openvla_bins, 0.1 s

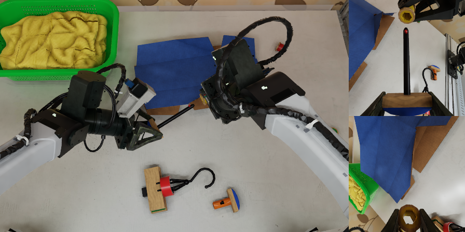R 81 -45 745, -30 -4 95, 50 84 20, 28. L -49 29 745, 87 13 48, 34 56 -76, 57. Camera 834, -1 -40 -92

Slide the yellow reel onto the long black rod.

127 129 129 128 128 127 0 128 128 128 128 128 128 44
